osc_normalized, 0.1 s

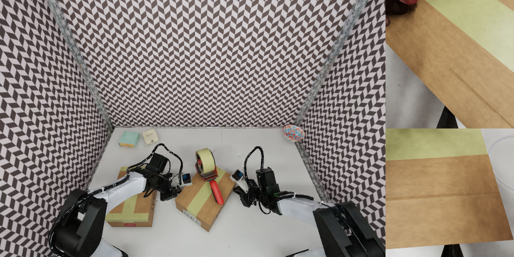R 303 -146 48, 45 58 -69, 78 -62 -1, 0. L 281 106 76, 13 -57 -81, -99 -15 -6, 0. Camera -91 28 856, 70 3 -72, 2 -100 -1

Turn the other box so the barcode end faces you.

[0.062, 0.033, -0.001, -0.008, 0.013, 0.062, 1.00, -0.057, -0.009, -0.002, 0.013, 0.011, 0.065, 0.99]
